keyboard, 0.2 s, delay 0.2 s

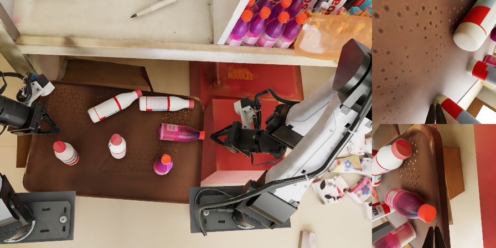R 216 811 211, -66 72 23, 70 70 -14, 0. L -200 811 213, 69 72 -11, 71 -69 -8, 0. Camera 1184, 16 95 29, 99 -16 0

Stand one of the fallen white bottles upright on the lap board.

R> a23 r23 w6 k8 e1 l1 z40 L> a27 f3 s4 i1 q1 l2 z42
